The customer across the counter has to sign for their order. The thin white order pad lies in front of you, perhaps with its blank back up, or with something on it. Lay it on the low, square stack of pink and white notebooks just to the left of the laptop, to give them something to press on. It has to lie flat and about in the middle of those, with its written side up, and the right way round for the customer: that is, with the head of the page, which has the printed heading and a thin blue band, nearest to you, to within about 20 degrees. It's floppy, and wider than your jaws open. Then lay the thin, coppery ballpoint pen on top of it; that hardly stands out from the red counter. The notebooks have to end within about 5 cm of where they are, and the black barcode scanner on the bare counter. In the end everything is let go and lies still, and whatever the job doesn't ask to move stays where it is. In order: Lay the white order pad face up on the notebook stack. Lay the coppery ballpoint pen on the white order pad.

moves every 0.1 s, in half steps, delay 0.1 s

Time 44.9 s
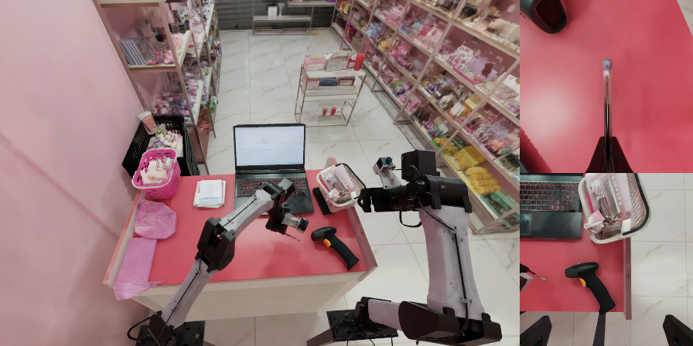C550 R586646346495587549600502507095 L522710351527595483457496410006

L504492500
L504492500
L502492498
L500492498
L500492498
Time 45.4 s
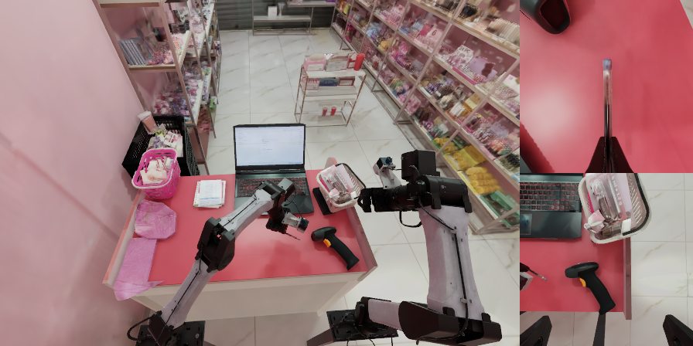C550 R586646346495587549600502507095 L522710352528595483457497410006

L500492498
L498492498
L498494498
L498496498
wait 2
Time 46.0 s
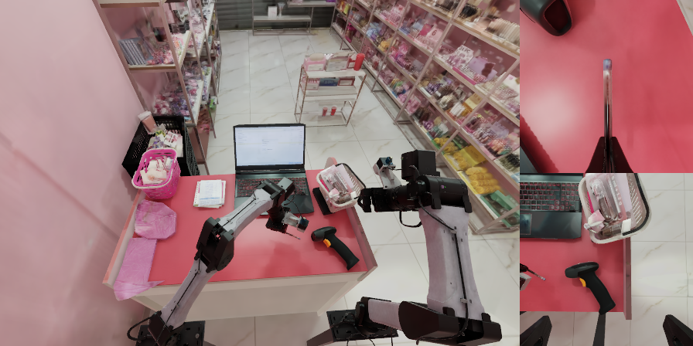C550 R586646346495587549600502507095 L522709352528595484457498410006

L500504500
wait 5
L491502507498496502495
L483502512500490504495
L461502528499478508495
L439502544501466512495
L419500558502458514495
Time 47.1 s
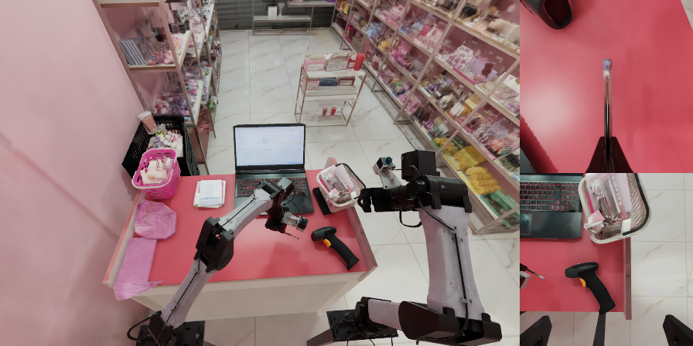C550 R586646346495587549600502507095 L520710353526595484461496408006

L414490565507454513495
L438486552507464509495
L444486548509464509495
L442490550507462509495
